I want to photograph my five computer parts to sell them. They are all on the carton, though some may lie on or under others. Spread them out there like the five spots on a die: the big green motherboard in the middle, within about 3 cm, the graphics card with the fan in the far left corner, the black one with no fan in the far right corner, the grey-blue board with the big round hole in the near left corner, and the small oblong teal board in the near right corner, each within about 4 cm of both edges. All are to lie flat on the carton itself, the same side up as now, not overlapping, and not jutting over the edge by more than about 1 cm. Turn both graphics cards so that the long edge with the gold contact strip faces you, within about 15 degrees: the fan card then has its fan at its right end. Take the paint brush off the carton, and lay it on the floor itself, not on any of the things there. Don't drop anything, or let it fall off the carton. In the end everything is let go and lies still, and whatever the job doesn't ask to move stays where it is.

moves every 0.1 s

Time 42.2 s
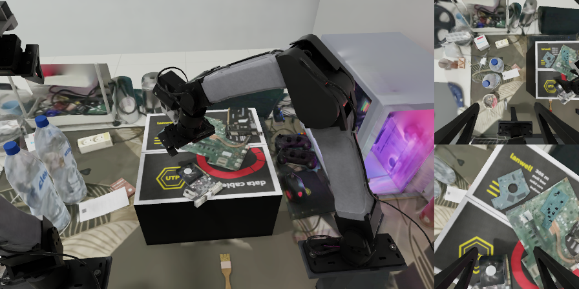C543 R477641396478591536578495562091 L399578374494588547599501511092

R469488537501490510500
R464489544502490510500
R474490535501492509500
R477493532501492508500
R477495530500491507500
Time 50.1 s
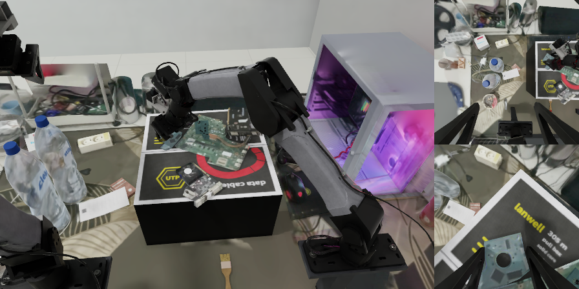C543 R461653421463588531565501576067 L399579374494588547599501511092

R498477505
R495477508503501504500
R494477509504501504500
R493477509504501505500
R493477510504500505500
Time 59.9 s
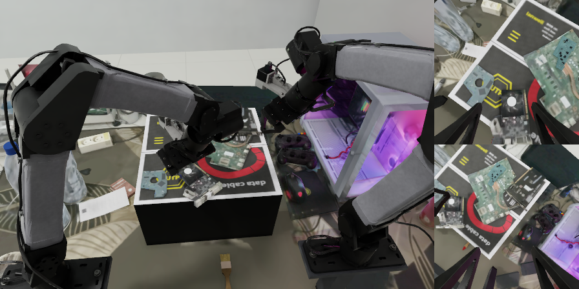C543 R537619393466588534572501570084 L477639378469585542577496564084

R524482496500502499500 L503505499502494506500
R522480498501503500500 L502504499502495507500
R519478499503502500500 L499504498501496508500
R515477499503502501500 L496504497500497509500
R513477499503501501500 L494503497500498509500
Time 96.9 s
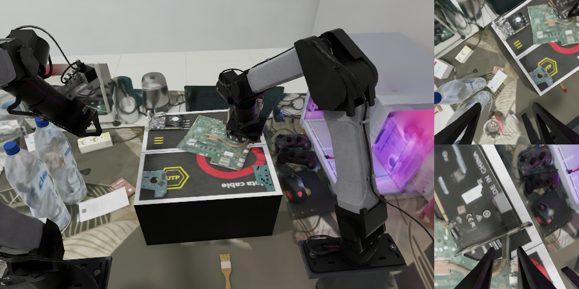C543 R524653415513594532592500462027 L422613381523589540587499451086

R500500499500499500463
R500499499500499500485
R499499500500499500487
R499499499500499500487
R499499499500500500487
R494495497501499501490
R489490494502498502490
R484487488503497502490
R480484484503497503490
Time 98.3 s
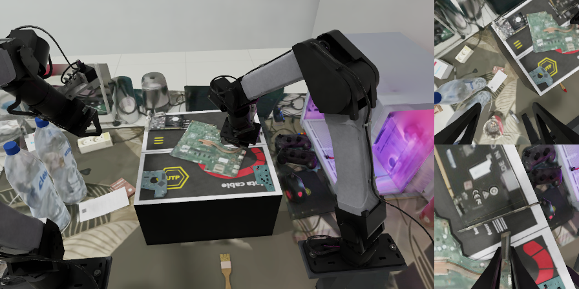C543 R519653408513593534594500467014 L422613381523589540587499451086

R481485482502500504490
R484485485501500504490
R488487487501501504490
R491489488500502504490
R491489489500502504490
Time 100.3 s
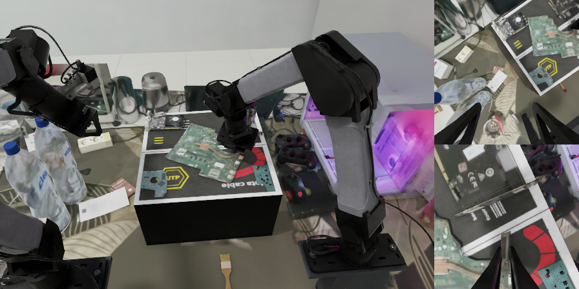C543 R518653403513594532593500462014 L422613381523589540587499451086

R497497501
R498497503
R498497504
R498497504
R498497504
R498497504
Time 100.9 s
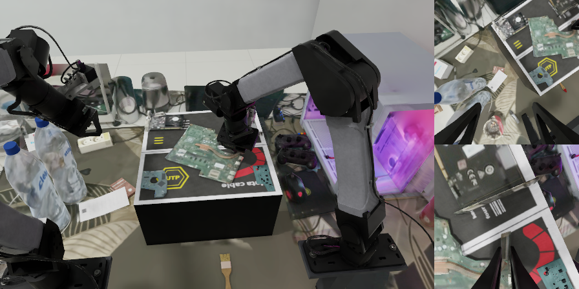C543 R518653402513594531593500463014 L422613381523589540587499451086

R498497504
R498498504
R498498504
R498498504
R498498504
R497494504503500502540
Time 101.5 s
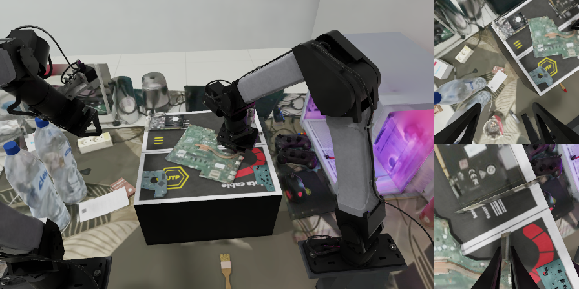C543 R518653402512594531593500464019 L422613381523589540587499451086

R496490505504501503540
R495482507506501504540
R496479507506501504540
R496475507507501505534
R496471507508501506515
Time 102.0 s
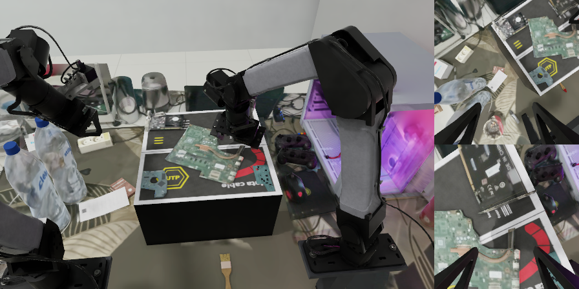C543 R516643404506592538593509465091 L422613381523589540587499451086

R499479521507498503500
R503491534506495498500
R505502540504494495500
R509510546503493494500
R512519549502493492500
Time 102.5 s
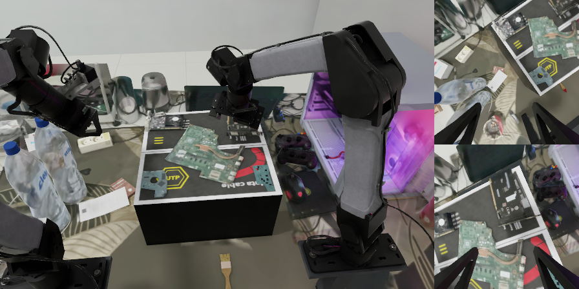C543 R514634415500588547596513474091 L422613381523589540587499451086

R511522549502492491500
R509521550502491492500
R508519552503490492500
R508519551503490493500
R509521552504490493500
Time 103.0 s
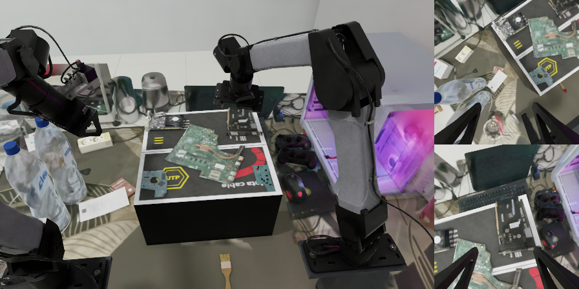C543 R516633432501585552599507487091 L422613381523589540587499451086

R509524550503491494500
R508525547503492494500
R507525538502494495500
R506527532501495496500
R506529528501496497500
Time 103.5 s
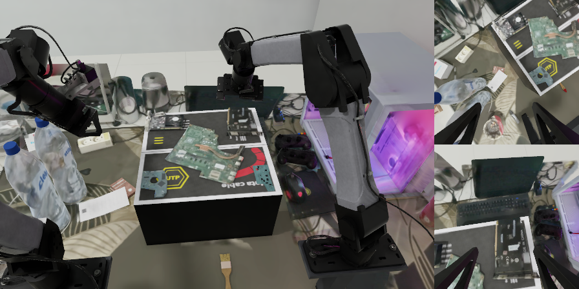C543 R517634445499583556600503498091 L422613381523589540587499451086

R506531527501497498500
R507532524
R507530523
R506528522500500499500
R506528521
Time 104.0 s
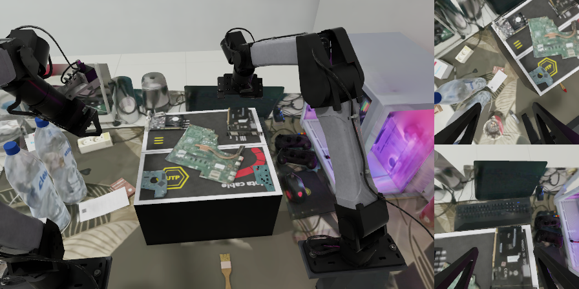C543 R517636450498582557600501503091 L422613381523589540587499451086

R507529520500501499500
R508530519500501499500
R508529517
R508528514
R507526513
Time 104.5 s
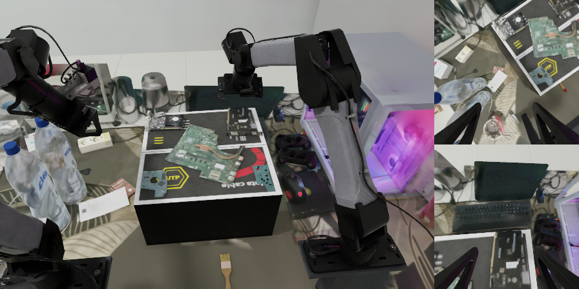C543 R518637452497582558600500504091 L422613381523589540587499451086

R507526512
R507526512
R507526512499503500500
R507525509
R504518505
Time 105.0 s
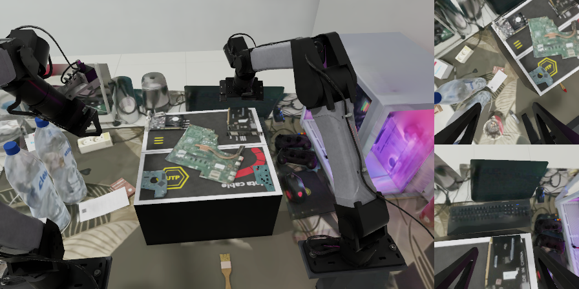C543 R519642455499582557600500503091 L422613381523589540587499451086

R500507502
R498500501
R498499500
hold
hold
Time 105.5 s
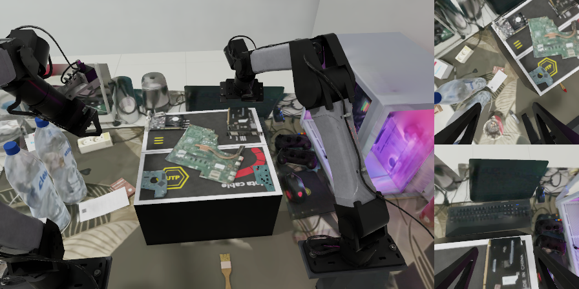C543 R519643456499582557600500502091 L422613381523589540587499451086

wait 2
R500507499
R500513500
R501518500
R501522498
R502523496
R503523494
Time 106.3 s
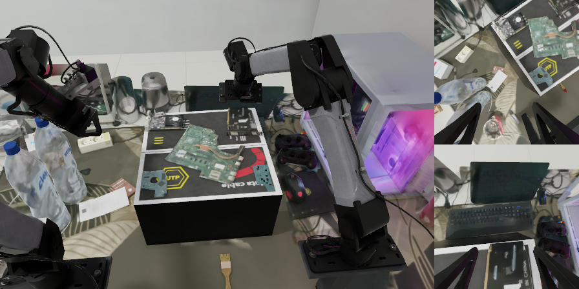C543 R519645457498580559600501502091 L422613381523589540587499451086

R503524493
R504525493497500499500
R504525493497500499500
R504523493497500499500
R504520493497500498500
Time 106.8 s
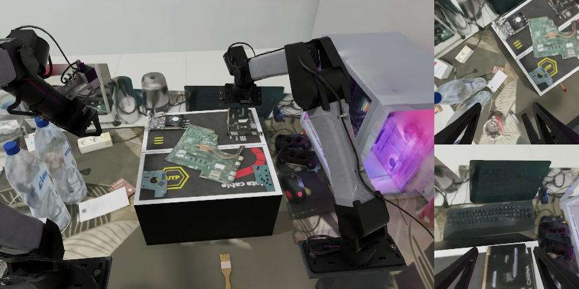C543 R518648458497580560600501502091 L422613381523589540587499451086

R504517493497500498500
R505516492496500498500
R505516492496500498500
R505516492496500498500
R505514492497500498500
R504510494
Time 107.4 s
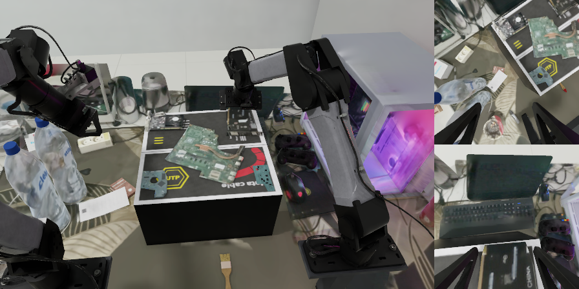C543 R519652456499582558600500502091 L422613381523589540587499451086

R502504498
R500498501
R500498502
R500498501
R500498501
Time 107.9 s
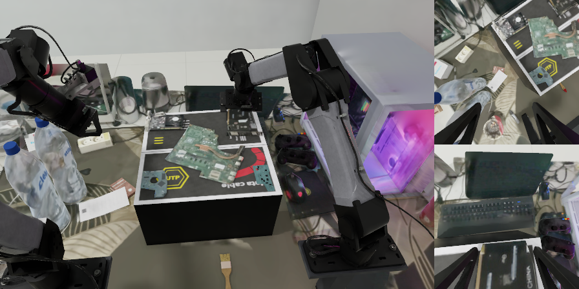C543 R519653456499582557600500502091 L422613381523589540587499451086

R501498501
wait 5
R500499501500500500460
R500499500500500500460
R500499500500500500460
R500499500500500500460
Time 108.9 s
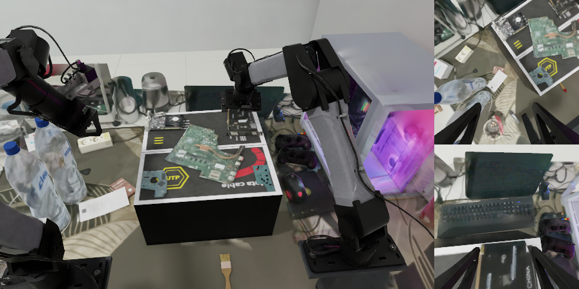C543 R519653456499582557600500502084 L422613381523589540587499451086

R500499500500500500460
R500492500
R500486500
R500476500
R500465500
R500466501
R499466503
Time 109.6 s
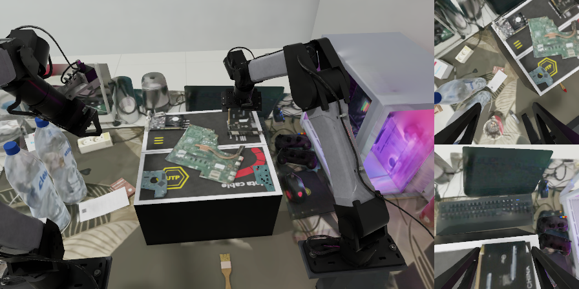C543 R520652454500584554600498502084 L422613381523589540587499451086

R498468505503500502490
R498469505504500502490
R497468507505500503490
R497468507505500503490
R497469507505500503490
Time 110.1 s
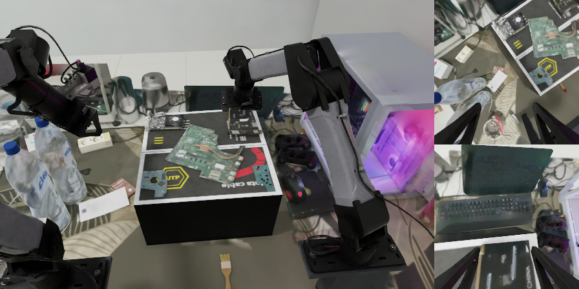C543 R520651454500584554600498502084 L422613381523589540587499451086

R497472506505500503490
R498479505504500502490
R499489503
hold
R501507498
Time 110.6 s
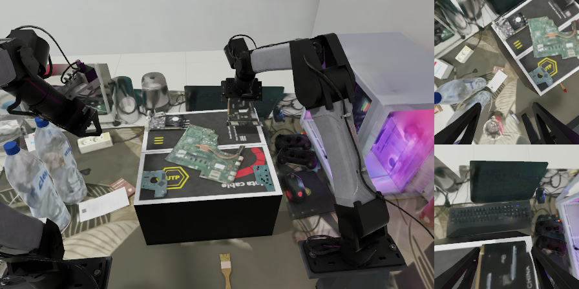C543 R519643456498581558600500502084 L422613381523589540587499451086

R500507498
R500507498
R500506498
R500506498
R500506498
R500506498
R500506498
R500506499
R497506496499492500490
R494506494499484500490
R492504492499477499490
R490496494502473500490
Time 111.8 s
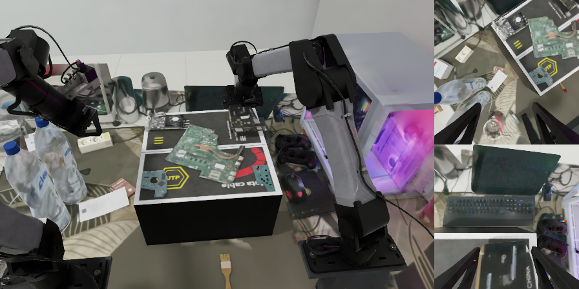C543 R519649453493585552599499515084 L422613381523589540587499451086

R486485498505471502490
R484479500506470503490
R482477501506469504490
R482479499506469504490
R483482496505469503490
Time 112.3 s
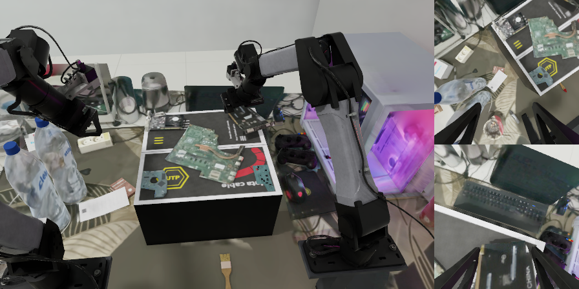C543 R516648451475585546588500547084 L422613381523589540587499451086

R483483495505468503490
R483483494505468503490
R483483493504468503490
R483483493503468503490
R482483494503468503490
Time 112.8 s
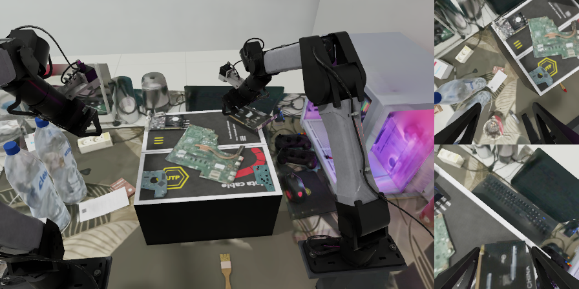C543 R513645449459583537567500574084 L422613381523589540587499451086

R482488493502468503490
R483498489500468502490
R484509486497468501490
R486516483495468500490
R487518481495467500490
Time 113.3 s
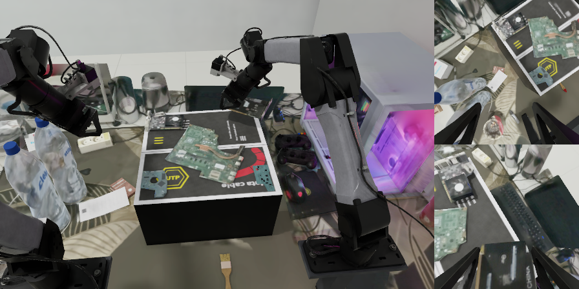C543 R507640449448582525537496593084 L422613381523589540587499451086

R488515480495468501490
R488513480497468502490
R488514479499468503490
R489515479498471503490
R490517479497473502490
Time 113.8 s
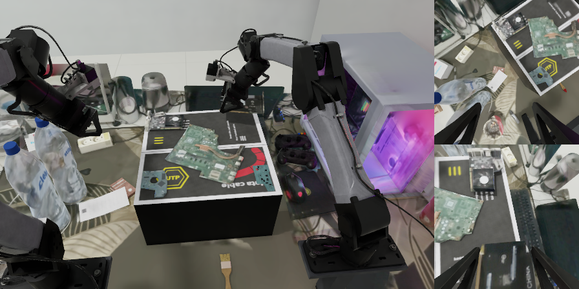C543 R504640446443581509504491600084 L422613381523589540587499451086

R489522480494481502490
R489526478492487501490
R489528477490492500490
R489527480490495501490
R489525482491496501490
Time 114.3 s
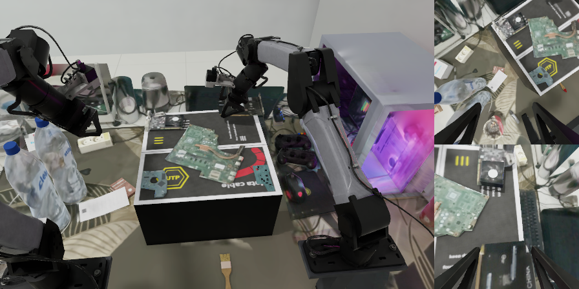C543 R504644445443582503494492599084 L422613381523589540587499451086

R488524483491496501490
R489525483491496501490
R489528483491496501490
R489526485491497501490
R489523485492497501490
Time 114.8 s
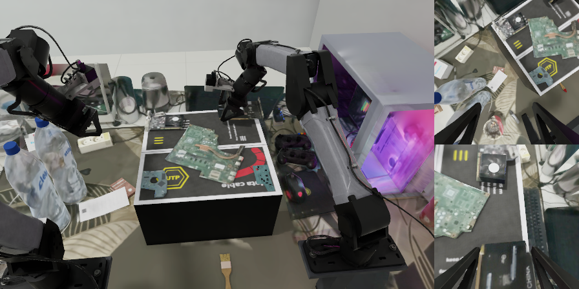C543 R503648444444583501494494600084 L422613381523589540587499451086

R489520485492497501490
R489516486493497502490
R490515486493497502490
R490515487493497502490
R490515486493497502490
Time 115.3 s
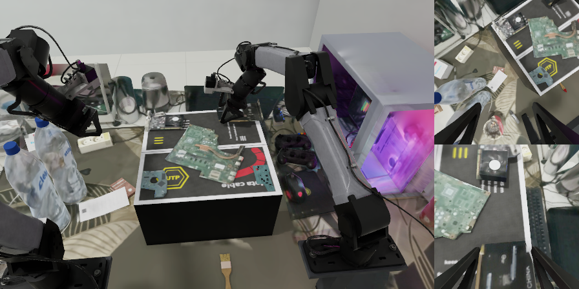C543 R503650444444583499493496600084 L422613381523589540587499451086

R490512488494497502490
R493506491496498501490
R496499495
R499500497
hold
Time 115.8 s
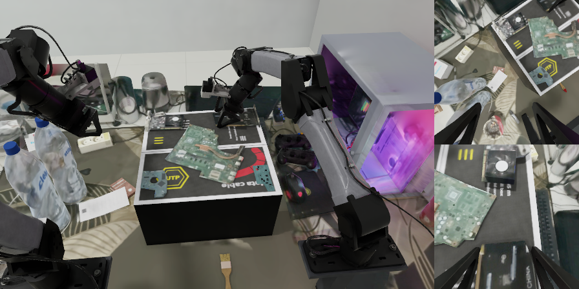C543 R500652441443582495491500600084 L422613381523589540587499451086

hold
R502501500
hold
hold
R502501500
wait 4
R501494501501500501514
R500488502502500501509
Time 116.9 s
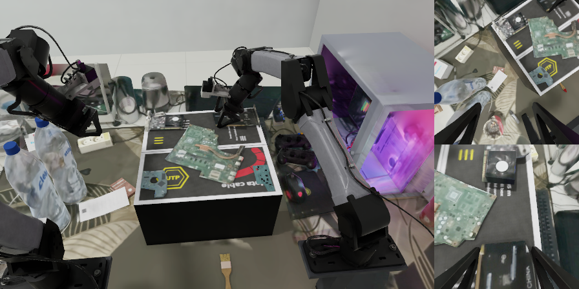C543 R500652441443582495491500600088 L422613381523589540587499451086

R499474504505500502509
R498460506508500503500
R498441508512500504500
R497424509515500506500
R501432504513502505500
